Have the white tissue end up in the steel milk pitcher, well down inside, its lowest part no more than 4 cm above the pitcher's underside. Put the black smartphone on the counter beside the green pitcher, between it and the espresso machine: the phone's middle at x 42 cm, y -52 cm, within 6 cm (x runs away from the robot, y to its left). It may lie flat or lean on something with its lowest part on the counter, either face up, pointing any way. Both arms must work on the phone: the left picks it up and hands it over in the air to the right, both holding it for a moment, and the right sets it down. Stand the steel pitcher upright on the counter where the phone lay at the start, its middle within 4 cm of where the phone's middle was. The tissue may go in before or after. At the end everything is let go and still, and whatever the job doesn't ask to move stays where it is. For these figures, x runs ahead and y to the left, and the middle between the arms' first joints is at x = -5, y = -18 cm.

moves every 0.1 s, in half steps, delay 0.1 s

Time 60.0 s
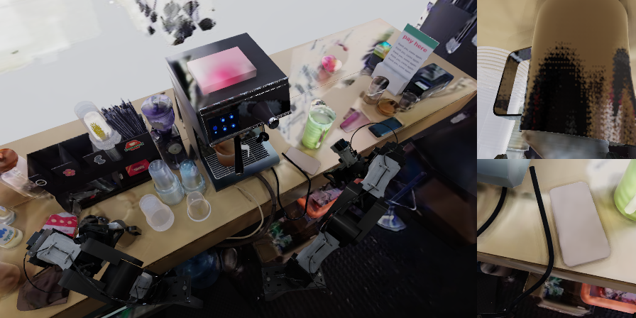C557 R584702369454572551575501566092 L392714317528575560405516525062

L474420478503500507500
L462402467505502513500
L459398461505504515500
L465432472505506517500
L474468488503506515500
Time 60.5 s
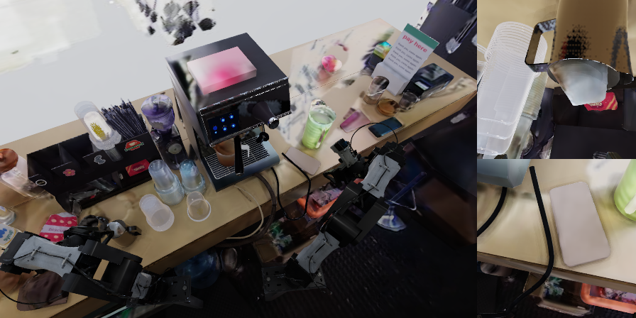C557 R584702369454572551575501566092 L390699310529574561404519523062

L486490497502506509500
L490492498
L490490500
L490490500
L490492500
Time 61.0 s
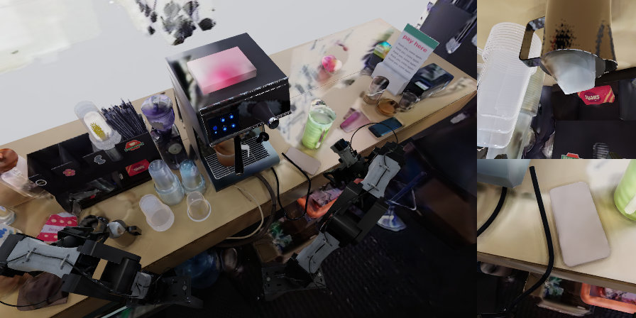C557 R584702369454572551575501566092 L388697309528574561404514526062

L494496499
hold
hold
hold
L504510509500500500486
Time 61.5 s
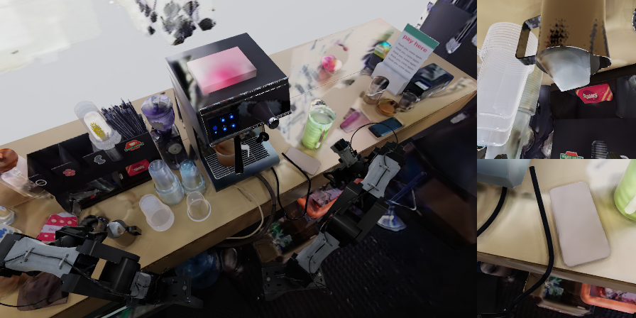C557 R584702369454572551575501566092 L387696309527575561404513526062

L508520518500500500486
L515530526498500498480
L528538531497498493486
L533536529498498491480
L535534530500496492486
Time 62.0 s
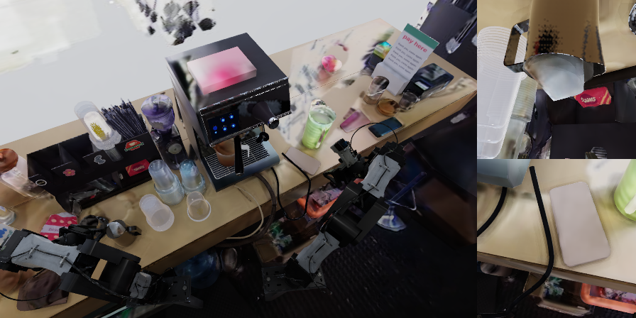C557 R584702369454572551575501566092 L387700312526575561404511527033

L533534529499496494480
L535534530500496492486
L533534525500496492490
L530536521500496492500
L526540514502498492500
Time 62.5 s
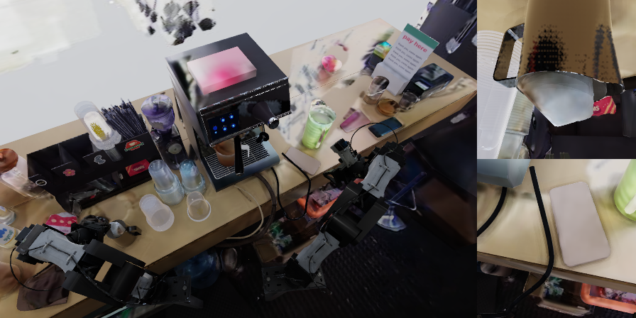C557 R584702369454572551575501566092 L389707318525576560404511526004

L523538507502498492500
L522530505502498492500
L521526507502500492500
L521526507502500492500
L521522507502500492500
